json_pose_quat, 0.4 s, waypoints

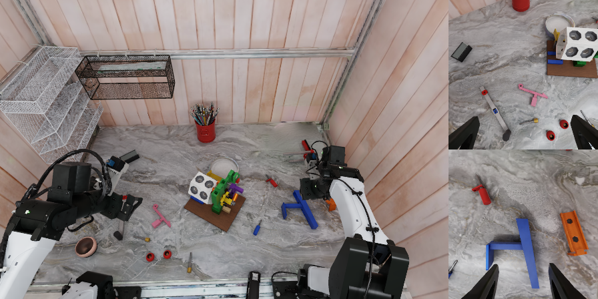R 288 -356 124, 38 3 -92, 4 -100 -1, 53. L 231 229 240, 59 -31 -74, -47 -88 0, 99. Camera -115 -55 858, 63 -1 -77, -3 -100 -1
{"right": {"position": [0.288, -0.356, 0.124], "rotation": [0.011, -0.981, -0.020, -0.195], "gripper": 0.053}, "left": {"position": [0.231, 0.229, 0.240], "rotation": [0.086, 0.906, -0.226, 0.348], "gripper": 0.099}}

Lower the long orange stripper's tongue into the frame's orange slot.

{"right": {"position": [0.313, -0.466, 0.080], "rotation": [-0.005, -0.992, -0.127, 0.001]}, "left": {"rotation": [0.086, 0.906, -0.227, 0.348], "gripper": 0.100}}
